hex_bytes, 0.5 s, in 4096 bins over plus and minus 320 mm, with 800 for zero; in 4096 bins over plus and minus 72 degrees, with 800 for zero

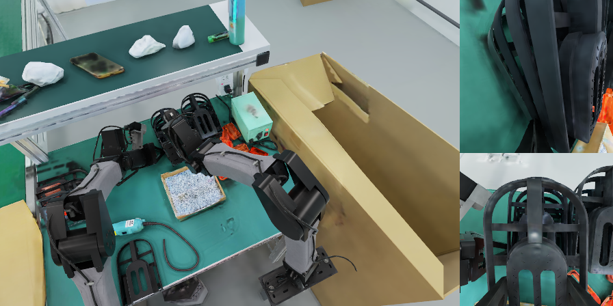R -163 700 467, -38 66 65, 86 0 50, 58. L -242 789 486, 53 61 59, 79 -60 -9, 0. Camera 818, -1 85 52, 100 1 0

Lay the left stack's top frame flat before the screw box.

7A383E7007FE7FF803D1D7D27F97A27F07D87E2FFF
